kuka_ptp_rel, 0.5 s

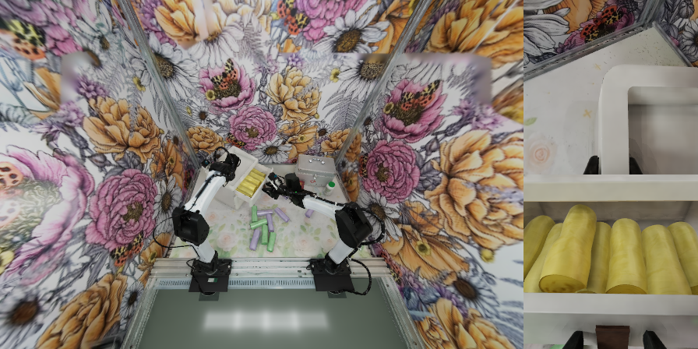R joints 32 98 61 13 -28 -10, 373 24 198, 44 82 -37, 88 -48 -2, 43. L joints -17 98 97 -69 -44 -71, 388 309 263, 44 59 -68, 86 -50 12, 17. Camera -128 55 901, 65 -1 -76, -1 -100 1

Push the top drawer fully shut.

R: PTP_REL {A1 4.03, A2 12.52, A3 16.24, A4 -3.02, A5 3.69, A6 1.71}
R: GRIP(44.3)
L: GRIP(3.1)
